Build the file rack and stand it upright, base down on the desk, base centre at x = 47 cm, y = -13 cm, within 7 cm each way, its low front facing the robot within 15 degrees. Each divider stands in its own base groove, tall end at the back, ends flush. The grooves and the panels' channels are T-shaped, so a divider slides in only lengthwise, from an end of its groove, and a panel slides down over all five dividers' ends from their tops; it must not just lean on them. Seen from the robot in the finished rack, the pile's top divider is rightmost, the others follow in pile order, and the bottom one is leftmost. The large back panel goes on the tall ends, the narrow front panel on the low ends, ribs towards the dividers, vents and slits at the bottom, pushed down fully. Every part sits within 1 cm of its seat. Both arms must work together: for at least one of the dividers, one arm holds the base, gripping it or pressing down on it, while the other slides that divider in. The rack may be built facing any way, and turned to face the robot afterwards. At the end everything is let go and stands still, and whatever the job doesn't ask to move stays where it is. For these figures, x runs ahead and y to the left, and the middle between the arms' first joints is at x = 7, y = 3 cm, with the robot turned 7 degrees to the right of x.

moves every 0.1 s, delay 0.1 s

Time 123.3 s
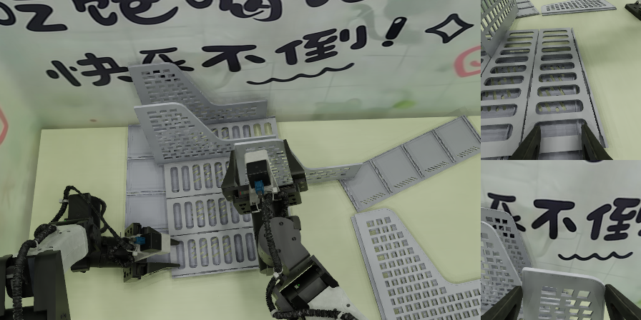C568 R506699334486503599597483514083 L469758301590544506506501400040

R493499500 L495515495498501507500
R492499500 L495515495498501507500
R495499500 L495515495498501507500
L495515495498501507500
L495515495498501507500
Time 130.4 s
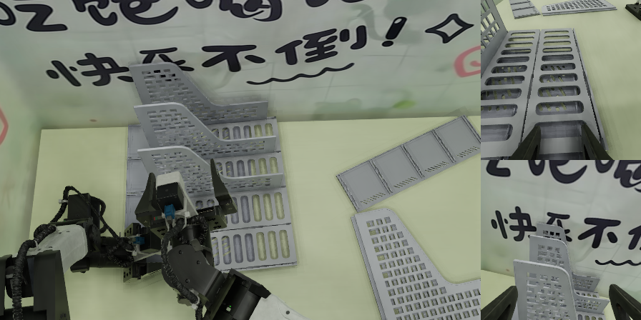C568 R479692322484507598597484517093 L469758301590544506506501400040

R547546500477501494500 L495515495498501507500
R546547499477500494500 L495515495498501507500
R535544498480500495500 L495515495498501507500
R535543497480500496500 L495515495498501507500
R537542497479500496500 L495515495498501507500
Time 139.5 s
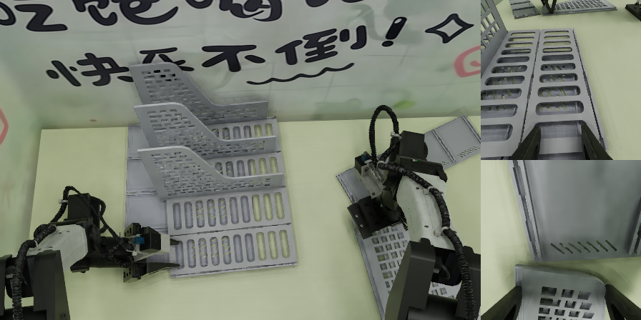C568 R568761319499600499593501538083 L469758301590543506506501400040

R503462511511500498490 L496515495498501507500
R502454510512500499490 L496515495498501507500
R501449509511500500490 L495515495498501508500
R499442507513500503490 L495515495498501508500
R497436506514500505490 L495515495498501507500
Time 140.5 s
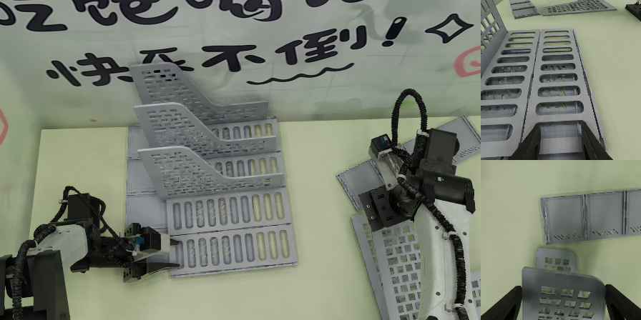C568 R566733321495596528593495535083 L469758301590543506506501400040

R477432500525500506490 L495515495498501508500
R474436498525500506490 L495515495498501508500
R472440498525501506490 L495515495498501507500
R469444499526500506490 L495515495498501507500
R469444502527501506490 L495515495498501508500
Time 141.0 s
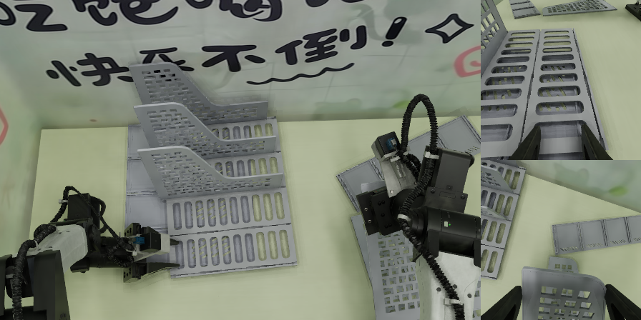C568 R559714319491585552594491532083 L469758301590543506506501400040

R470445504529501506490 L495515495498501508500
R470444505530502505490 L495515495498501508500
R473446505531503504490 L495515495498501507500
R475445506532504504490 L495515495498501507500
R479448506532505503490 L495515495498501508500
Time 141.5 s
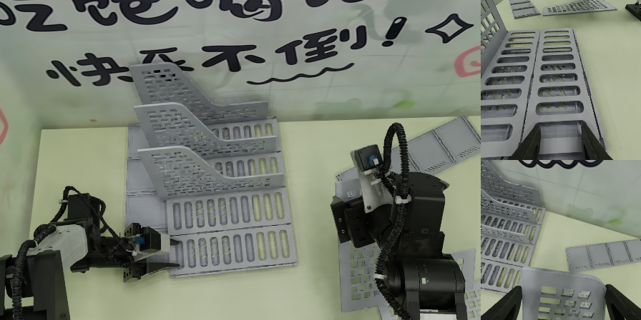C568 R546702316485569571595489530083 L469758301590543506506501400040

R481448507533506503490 L495515495498501508500
R484449507534506504490 L495515495498501507500
R486449507536506504490 L495515495498501507500
R489450506537506505490 L495515495498501508500
R490450506537506506490 L496515495498501508500
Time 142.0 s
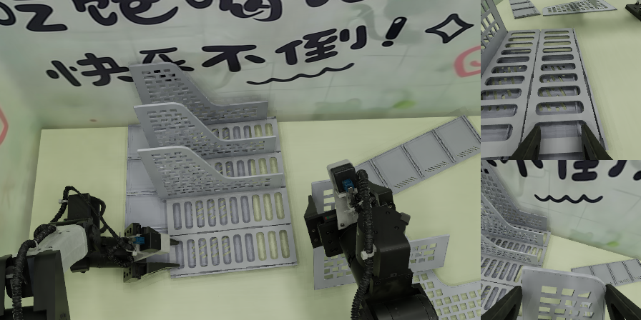C568 R536699315484549586595484527083 L469758301590543506506501400040

R493449505538506507490 L495515495498501507500
R496448505538506507490 L495515495498501507500
R499449504536505507490 L495515495498501508500
R501449502535504507490 L495515495498501508500
R502452501530503507490 L495515495498501507500
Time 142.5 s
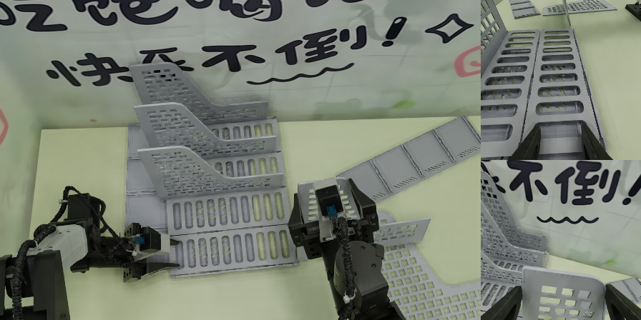C568 R532700316486526595596480520083 L469758301590543506506501400040

R502456499526502505490 L495515495498501507500
R502463498521502504490 L495515495498501508500
R502470497518501503490 L495515495498501508500
R502473497516501503490 L495515495498501507500
R502477497513501502490 L495515495498501507500
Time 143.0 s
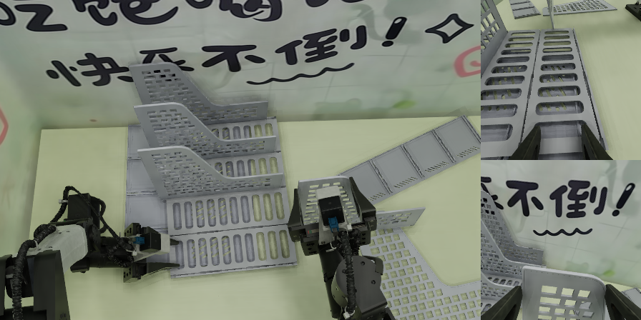C568 R532699317487512598597481515083 L469758301590543506506501400040

R501480497511501501490 L495515495498501508500
R501483497510500501490 L495515495498501508500
R501486497509500501490 L495515495498501507500
R501489497508500500490 L495515495498501507500
R501492497507500500490 L495515495498501508500
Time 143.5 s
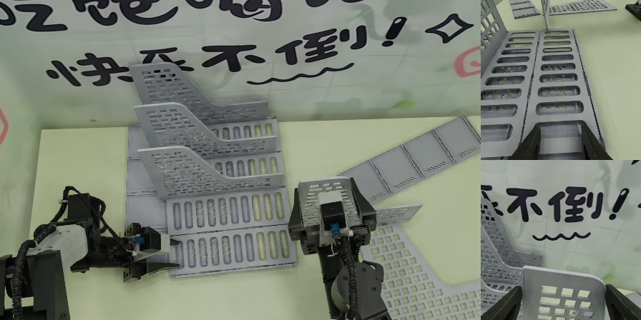C568 R532699317487506599598482514083 L469758301590543506506501400040

R501492497505500499490 L495515495498501508500
R501492497504500499490 L495515495498501507500
R501492497503500498490 L495515495498501507500
R501492497503500498490 L495515495498501508500
R501492497503500498490 L495515495498501508500
R501492497503500498490 L495515495498501507500
R501492498503500498490 L495515495498501507500
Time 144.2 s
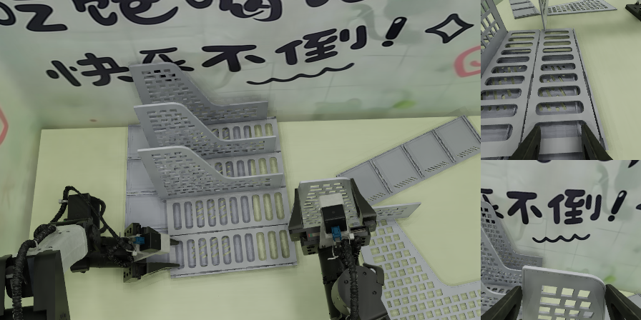C568 R532699317487503599598483513083 L469758301590543506506501400040

R500493499503500499490 L495515495498501508500
R500493499 L495515495498501508500
R500493499 L495515495498501507500
R500493499 L495515495498501507500
R500494500 L495515495498501508500
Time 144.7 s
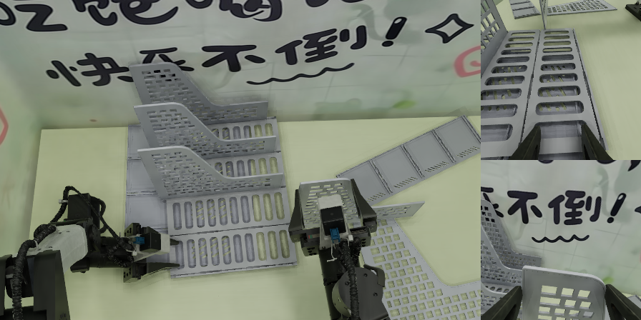C568 R532698317487503599597480513083 L469758301590543506506501400040

R500494500 L495515495498501508500
R500495500 L495515495498501507500
R500495500 L495515495498501507500
R500495500 L496515495498501508500
R500495500 L495515495498501508500
R500495500 L495515495498501508500
R500495500 L495515495498501508500
R500495500 L495515495498501507500
R500495500 L495515495498501507500
R500496500 L495515495498501508500
R500497500 L495515495498501508500
R500498500 L495515495498501507500
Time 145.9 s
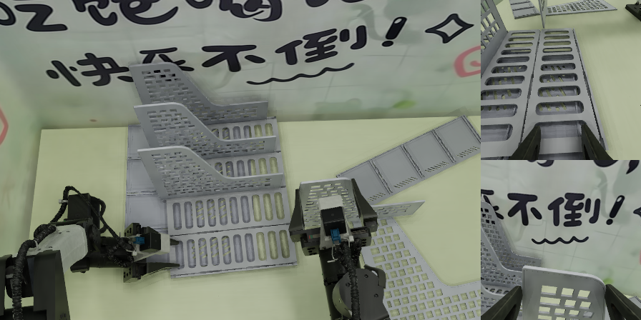C568 R532697317487502599597481513083 L469758301590543506506501400040

L495515495498501508500
L495515495498501508500
L495515495498501508500
R499500502 L495515495498501507500
R497500505 L495515495498501507500
R497502505 L495515495498501508500
R498504505 L495515495498501508500
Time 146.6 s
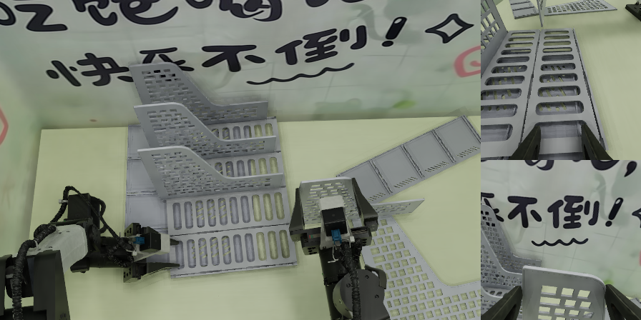C568 R532696317487500599597481513083 L469758301590543506506501400040

R499504503 L495515495498501508500
R499505503 L495515495498501507500
R499505502 L495515495498501507500
R499506502 L495515495498501508500
R499506502 L495515495498501508500
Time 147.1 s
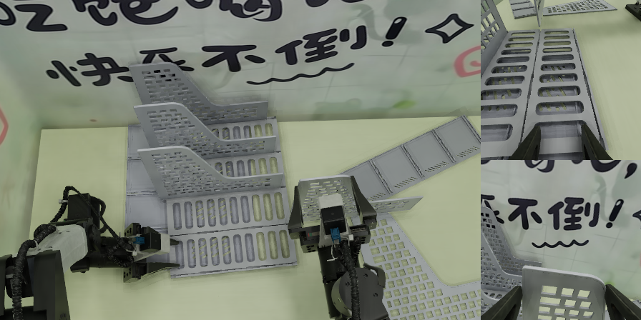C568 R532696317487499599597481513083 L469758301590543506506501400040

R500506502 L495515495498501507500
R500505501 L495515495498501507500
R500504500 L495515495498501508500
R500503500 L495515495498501508500
R500503500 L495515495498501508500
R500503500 L495515495498501508500
R500503500 L495515495498501507500
R500503500 L495515495498501507500
R500503500 L495515495498501508500
L495515495498501508500
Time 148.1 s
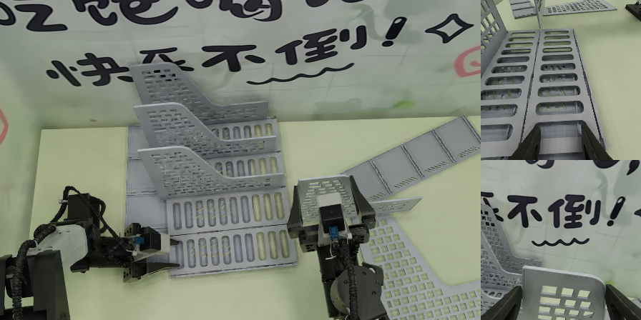C568 R531697318487501599597481513083 L469758301590543506506501400040

L495515495498501508500
L495515495498501508500
L495515495498501507500
R501501500 L495515495498501508500
R502502501 L495515495498501508500
R502505501 L495515495498501508500
R501506501 L495515495498501507500
R500505500 L495515495498501508500
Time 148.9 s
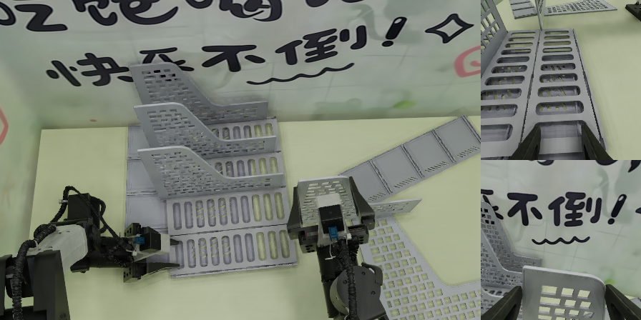C568 R531699318487501599597481513083 L469758301590543506506501400040

L495515495498501508500
L495515495498501507500
L495515495498501508500
L495515495498501508500
L495515495498501508500
L495515495498501508500
L495515495498501507500
L495515495498501507500
L495515495498501508500
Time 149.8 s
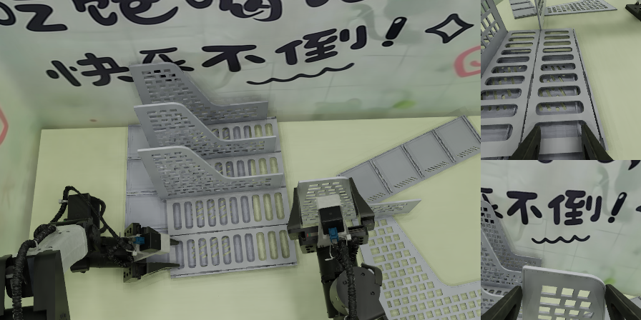C568 R532700318487501599597481513083 L469758301590543506506501400040

L495515495498501508500
R499500500 L495515495498501508500
R499501500 L495515495498501507500
R496501500 L495515495498501507500
R494501500 L495515495498501508500
R490501499500501501490 L495515495498501508500
R487501499 L495515495498501508500
R488501499 L495515495498501508500
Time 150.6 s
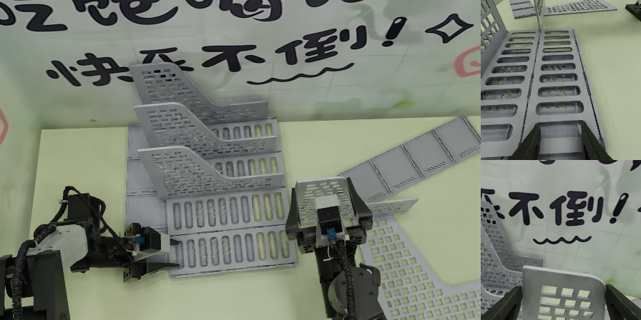C568 R530700318486500599597482514083 L469758301590543506506501400040

R492501500 L495515495498501508500
R495501500499503501490 L495515495498501508500
R494501500499503501490 L495515495498501508500
R493501500499503501490 L495515495498501508500
R491501500 L495515495498501508500
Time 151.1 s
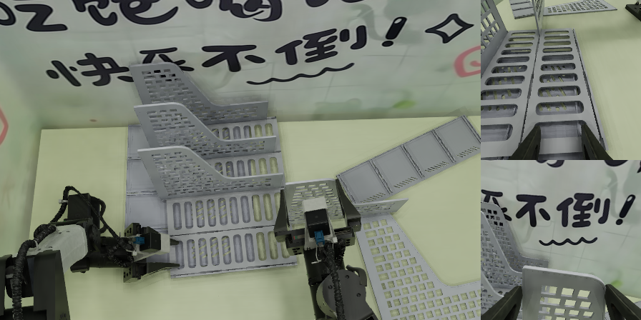C568 R526700317486500599597482514083 L469758301590543506506501400040

R494500501 L495515495498501508500
R498499501 L495515495498501507500
L495515495498501508500
L495515495498501508500
L495515495498501508500
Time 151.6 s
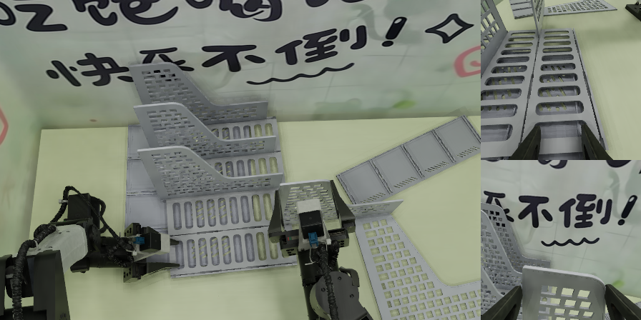C568 R524700317486499599598483513083 L469758301590543506506501400040

L495515495498501508500
L495515495498501508500
L495515495498501508500
R499498501 L495515495498501508500
L495515495498501508500
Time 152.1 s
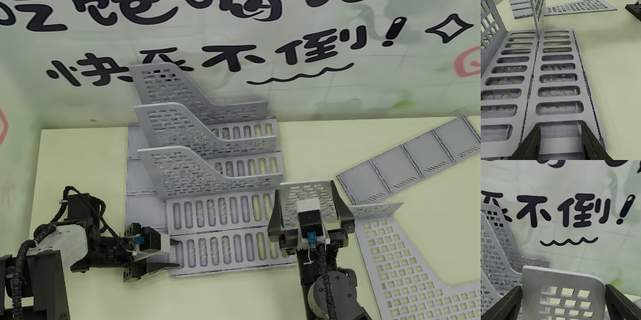C568 R524700317488500599598483512083 L469758301590543506506501400040

L495515495498501508500
L495515495498501508500
L495515495498501508500
R494500500 L495515495498501508500
R488499500 L495515495498501508500
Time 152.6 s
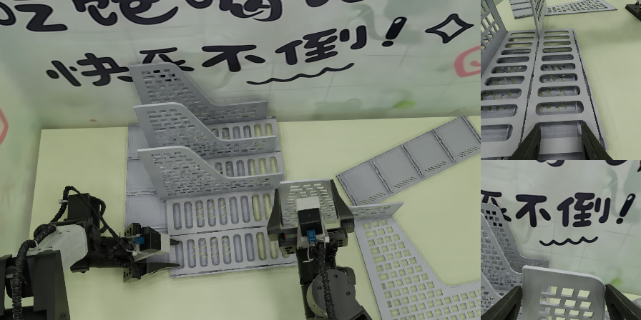C568 R524700317489500599598483511083 L469758301590543506506501400040

R484499499 L495515495498501508500
R483499499 L495515495498501508500
R485499498 L495515495498501508500
R485499499 L495515495498501508500
R485499499 L495515495498501508500
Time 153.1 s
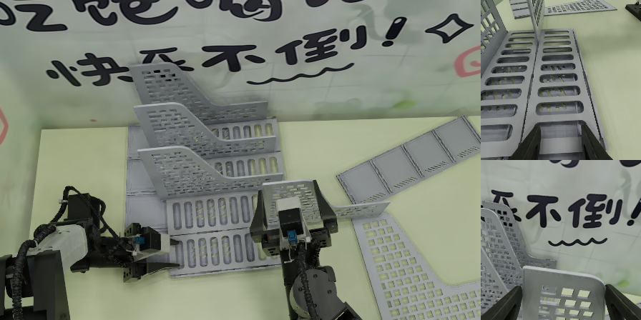C568 R517700317487502599597482513083 L469758301590543506506501400040

R484498499 L495515495498501508500
R485498498 L495515495498501508500
R488498499 L495515495498501508500
R491498499 L495515495498501508500
R495498500 L495515495498501508500
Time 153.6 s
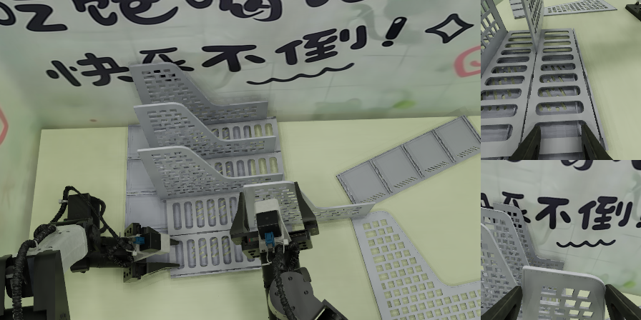C568 R510700316487502599597482513083 L469758301590543506506501400040

R495498499 L495515495498501508500
R494498499 L495515495498501508500
R492498499 L495515495498501508500
R492498500 L495515495498501508500
R494498500 L495515495498501508500
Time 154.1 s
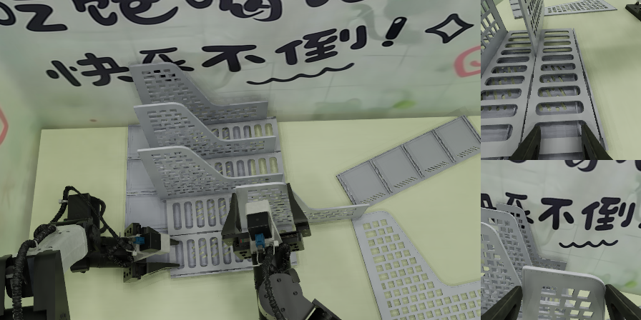C568 R507700316488502599597481512083 L469758301590543506506501400040

R497498500 L495515495498501508500
R499498500 L495515495498501508500
L494515495498501508500
L494515495498501508500
R499498500 L495515495498501508500
R499498500 L495515495498501508500
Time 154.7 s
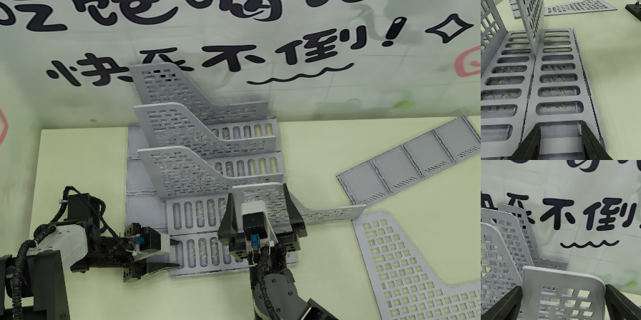C568 R506700315488502599598481512083 L469758301590543506506501400040

L495515495498501508500
L495515495498501508500
L495515495498501508500
L495515495498501508500
L495515495498501508500
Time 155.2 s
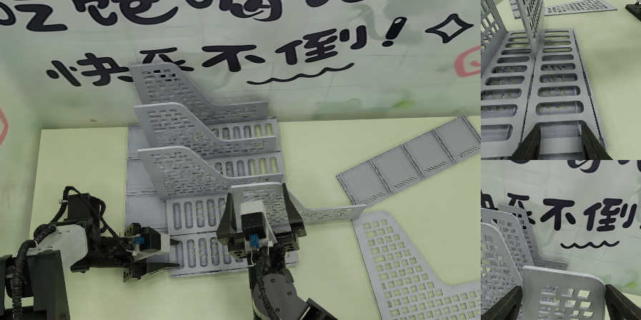C568 R505700316488501599597481512083 L469758301590543506506501400040

L495515495498501508500
L495515495498501508500
L495515495498501508500
L495515495498501508500
R491499499 L495515495498501508500
R481499498 L495515495498501508500
R472499497 L495515495498501508500
R466498497 L495515495498501508500
R463498497499497501490 L495515495498501508500
R466498498 L495515495498501508500
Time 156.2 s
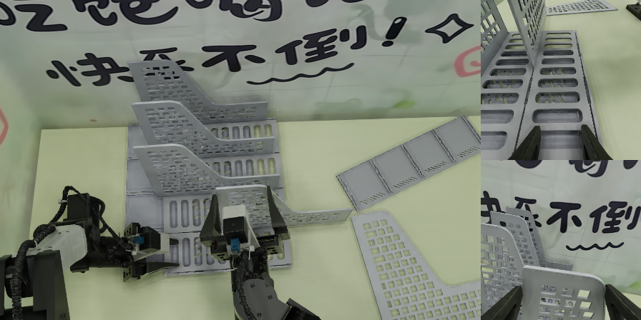C568 R498700314490499599598482510083 L469758301590543507507501400040

R467498498 L495515494498501508500
R466498498 L495515495498501508500
R466498497 L495515495498501508500
R467498498 L495515494498501508500
R477498499 L495515494498501508500
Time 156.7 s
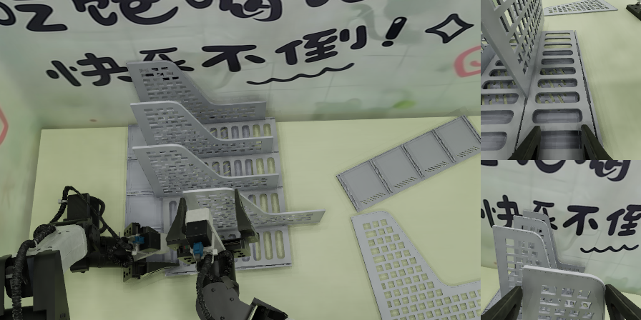C568 R486700313489499599598482511083 L469758301590543507507501400040

R479498499 L495515494498501508500
R480497499 L495515494498501508500
R477497499 L495515495498501508500
R482497499 L495515494498501508500
R485497499 L495515494498501508500
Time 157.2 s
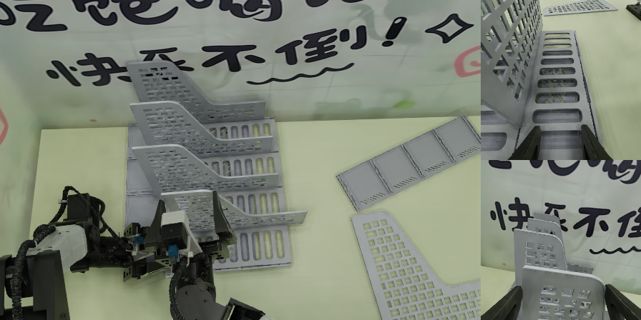C568 R478700312488499599598482511083 L469758301590543507507501400040

R486497499 L495515495498501508500
R485497499 L495515494498501508500
R485497500 L495515495498501508500
R485497500 L495515495498501508500
R485497500 L495515495498501508500
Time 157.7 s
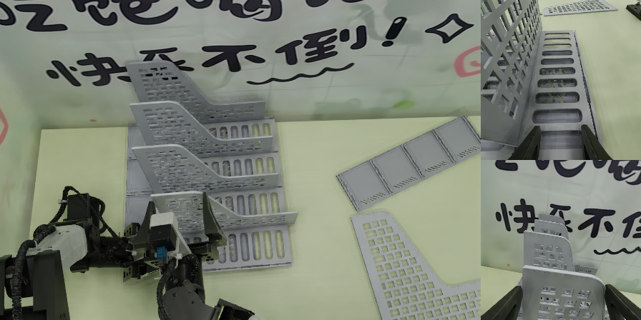C568 R474700312488499599598483511083 L469758301590543507507501400040

R488497500 L495515494498501508500
R491498500 L495515494498501508500
R493498500 L495515494498501508500
R494498500 L495515495498501508500
R494498500 L495515494498501508500
R494498501 L495515494498501508500
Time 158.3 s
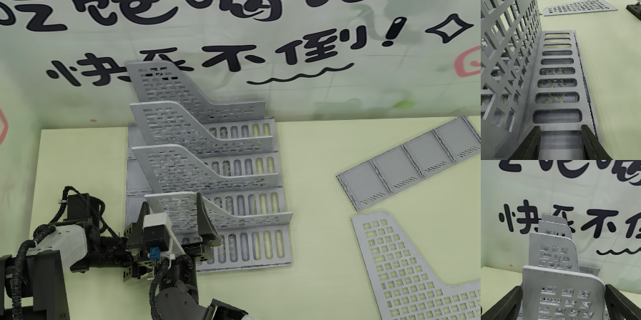C568 R472700312488499599598483511083 L469758301590543507507501400040

R495498501 L495515495498501508500
R496498500 L495515494498501508500
R498498500 L495515494498501508500
R498498500 L495515495498501508500
R499498500 L495515495498501508500
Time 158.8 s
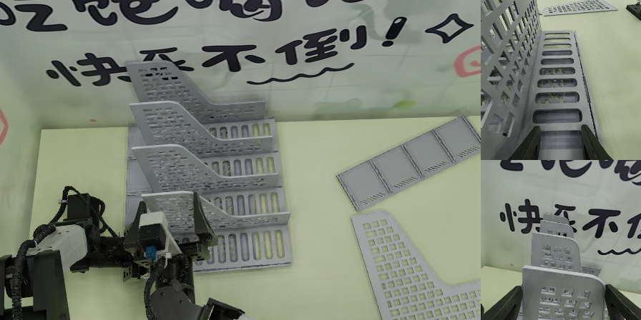C568 R471700312488500599598483511083 L469758301590543507507501400040

R500498500 L495515495498501508500
R500498500 L495515495498501508500
R500498500 L495515494498501508500
R497498499 L495515495498501508500
R494498499 L495515495498501508500
R495498499 L495515495498501508500
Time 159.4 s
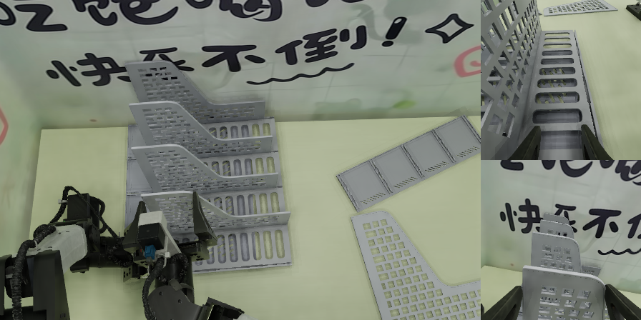C568 R471700312488500599598482512083 L469758301590543507507501400040

R496498499 L495515495498501508500
R498498499 L495515495498501508500
R498498499 L495515494498501508500
R498498499 L494515495498501508500
R498498499 L494515495498501508500
R498498499 L495515494498502508500
R499498499 L495515494498502508500
L495515494498502508500
L495515494498502508500
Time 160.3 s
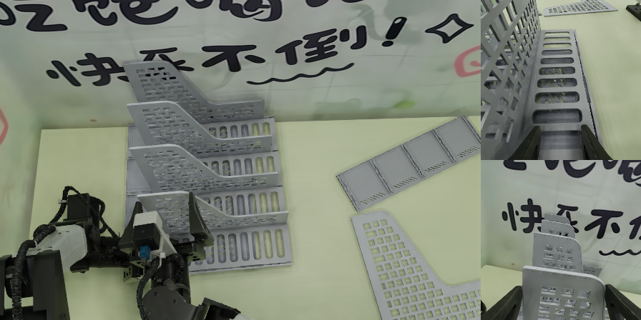C568 R469700312488500599597481512083 L469758301590543507507501400040

L495515494498502508500
R500500500 L495515494498502508500
R500502500 L495515494498502508500
R500502500500500500514 L495515494498502508500
R501503500500500500512 L495515494498502508500
R502502497500501500509 L495515494498502508500
R504507495 L495515494498502508500
R507510491497501498500 L495515494498502508500
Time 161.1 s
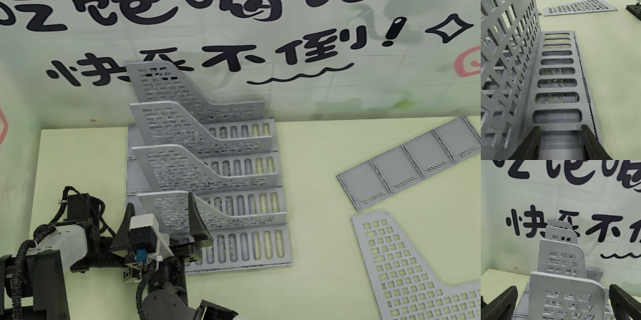C568 R468697310487498599598483513093 L469758301590543507507501400040

R511509488497502498500 L495515494498502508500
R524511488493503497500 L495515494498502508500
R537514489489503496500 L495515494498502508500
R551522494485503494500 L495515494498502508500
R558535497481503491500 L495515494498502508500
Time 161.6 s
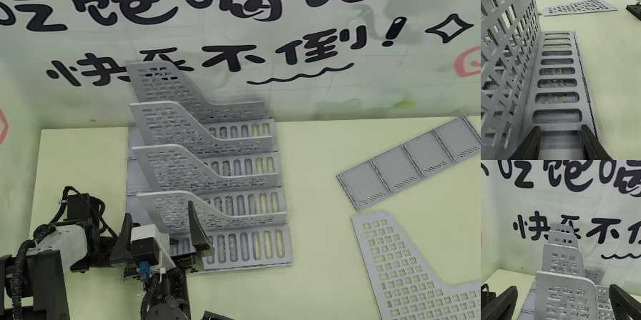C568 R470691305484499599598487516093 L469758301590543507507501400040

R557548500479502488500 L495515494498502508500
R557555502477502486500 L495515494498502508500
R558558503475501485500 L495515494498502508500
R559558501474501485500 L495515494498502508500
R550554499478501487500 L495515494498502508500
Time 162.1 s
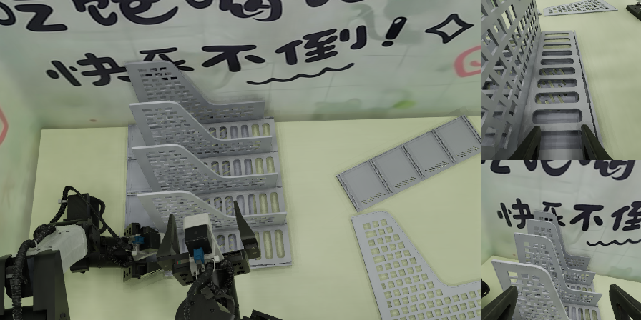C568 R487691305483515597598489519093 L469758301590543507507501400040

R549554497477501488500 L495515494498502508500
R551554496476500488500 L495515494498502508500
R559554496475501488500 L495515494498502508500
R550549494478501490500 L495515494498502508500
R548550492477500490500 L495515494498502508500
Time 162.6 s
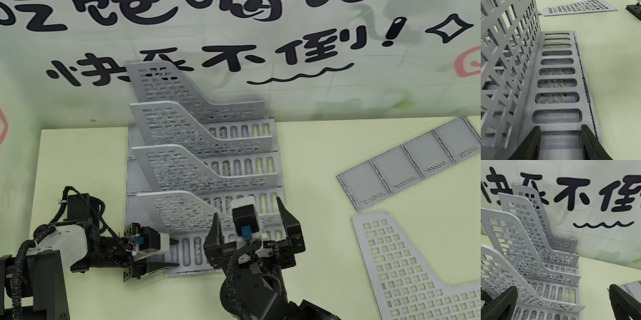C568 R503695307484532593597487521093 L469758301590543507507501400040

R548553491475499489500 L495515494498502508500
R555552491473500489500 L495515494498502508500
R544546488476499491500 L495515494498502508500
R542544486476498492500 L495515494498502508500
R542540486475497493500 L495515494498502508500
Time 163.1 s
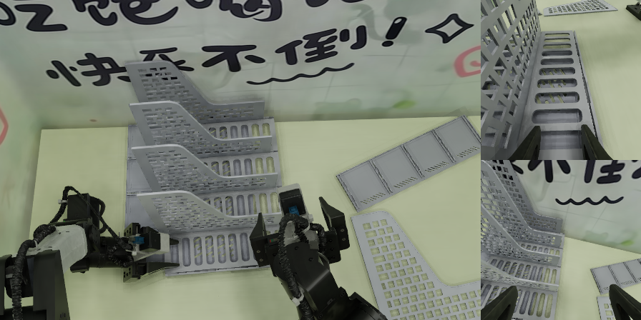C568 R519702308487549586596486523093 L469758301590543507507501400040

R550536487475499494500 L495515494498502508500
R538530485478498496500 L495515494498502508500
R534531483477496497500 L495515494498502508500
R536534482476496497500 L495515494498502508500
R544536484473497497500 L495515494498502508500
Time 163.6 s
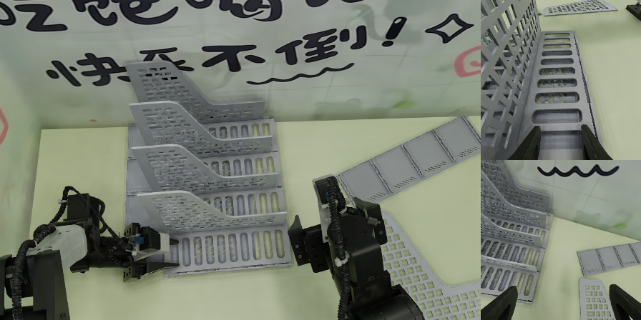C568 R536706310490563577595484525093 L469758301590543507507501400040

R529535483476497498500 L495515494498502508500
R523540484474495500500 L495515494498502508500
R524544485472496501500 L495515494498502508500
R526542486473499501500 L495515494498502508500
R523547487471500501500 L495515494498502508500
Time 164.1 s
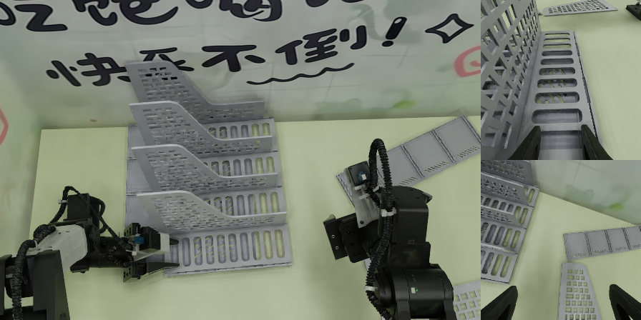C568 R550713312494578563594484530093 L469758301590543507507501400040

R518549488470499501500 L495515494498502508500
R515544487473500502500 L495515494498502508500
R517547487472502501500 L495515494498502508500
R517547486471502501500 L495515494498502508500
R516541486473503501500 L495515494498502508500
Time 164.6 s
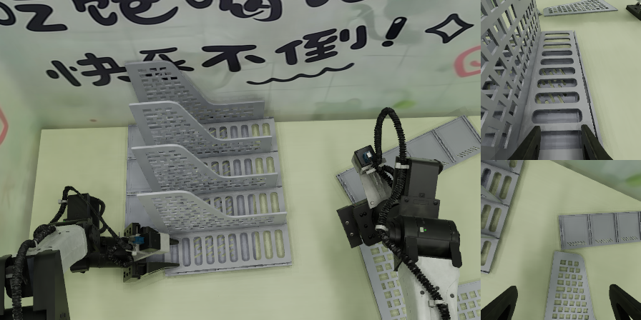C568 R557724317495590543592487537093 L469758301590543507507501400040

R519545484471504500500 L495515494498502508500
R521546482469505499500 L495515494498502508500
R520540480472505499500 L495515494498502508500
R520545477471506499500 L495515494498502508500
R519543474472506499500 L495515494498502508500
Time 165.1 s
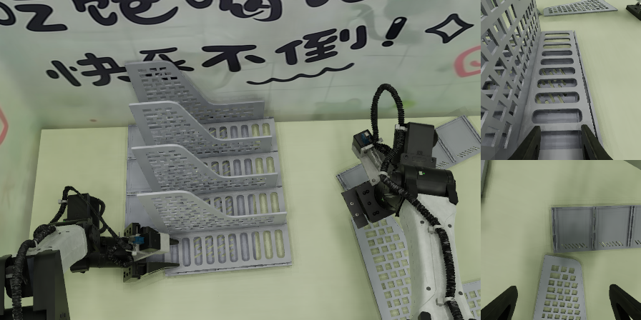C568 R562736324497597525591493541093 L469758301590543507507501400040

R516536473475506499500 L495515494498502508500
R513537469477506500500 L495515494498502508500
R510534466480506500500 L495515494498502508500
R509534467482506501500 L495515494498502508500
R508530467483506501500 L495515494498502508500
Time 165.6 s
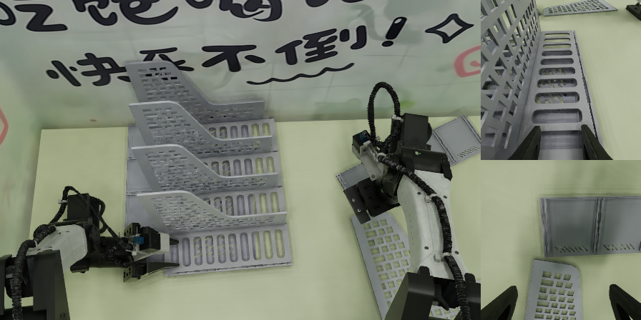C568 R565746326499599513591495542093 L469758301590543507507501400040

R508529466484506501500 L495515495498502508500
R507530466485506501500 L495515494498502508500
R506532465485507501500 L495515494498502508500
R505533463484507502500 L495515495498502508500
R505532463484507502500 L495515494498502508500
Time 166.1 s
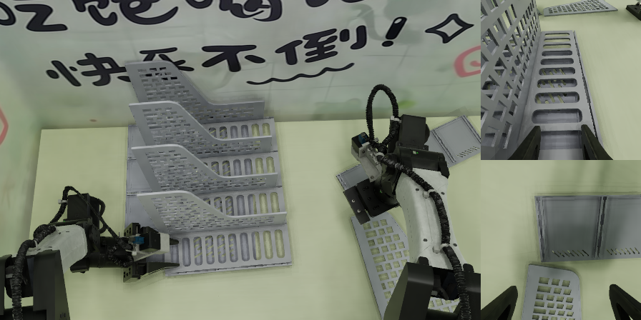C568 R565749327500599512590495543093 L469758301590543507507501400040

R505531464485507502500 L495515495498502508500
R505531464485507502500 L495515495498501508500
R505529463484507502500 L495515495498502508500
R505526463484507502500 L495515495498502508500
R505524463484507502500 L495515494498501508500
